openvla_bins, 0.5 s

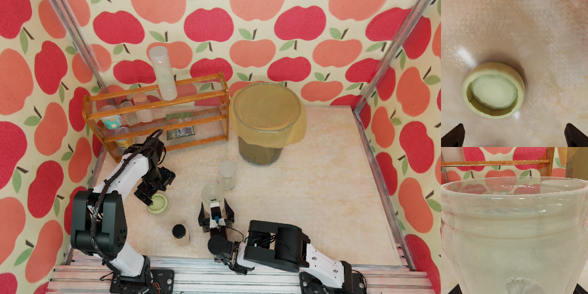R -24 206 906, -17 -79 59, 99 -15 8, 77. L -224 167 922, 2 59 81, 58 -67 47, 95. Camera 919, -2 -57 -82

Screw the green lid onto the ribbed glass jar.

128 128 128 128 128 128 161 119 135 124 128 127 128 255
